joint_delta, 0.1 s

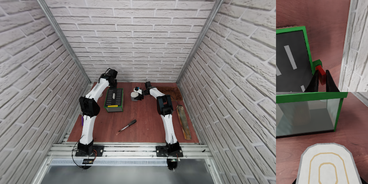R joints 14 143 114 -34 -56 -60, 499 -33 52, 3 87 -50, 100 -4 1, 72. L joints -16 137 138 -65 -11 -103, 551 185 144, 46 7 -89, 89 -2 46, 14. Camera -52 -55 810, 62 -1 -78, 0 -100 1

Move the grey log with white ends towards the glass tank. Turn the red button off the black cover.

R499502493492478486495 L501501500504518482495
